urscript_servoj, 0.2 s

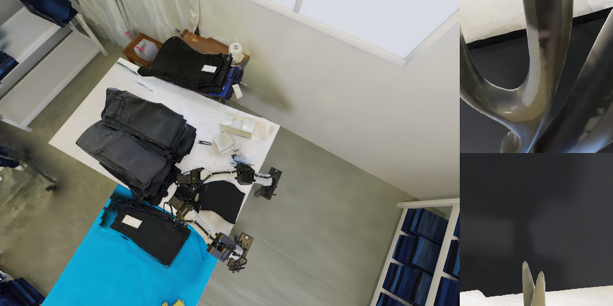R joints 29 130 120 -75 -14 108, 382 31 106, -5 25 -97, -98 -20 -1, 8. L joints -13 110 89 -64 14 -111, 366 106 107, 4 -26 -96, 99 14 0, 23. Camera 148 72 1364, 13 -26 -96, -89 -45 0
servoj([0.5123, 2.2612, 2.0888, -1.3096, -0.2423, 1.8916]) # right
rq_move(232) # right
servoj([-0.2196, 1.9133, 1.5595, -1.1132, 0.2501, -1.9439]) # left
rq_move(193) # left

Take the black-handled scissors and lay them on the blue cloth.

servoj([0.5120, 2.2653, 2.0982, -1.3183, -0.2431, 1.8825]) # right
rq_move(168) # right
servoj([-0.2197, 1.9134, 1.5601, -1.1152, 0.2445, -1.9413]) # left
rq_move(255) # left
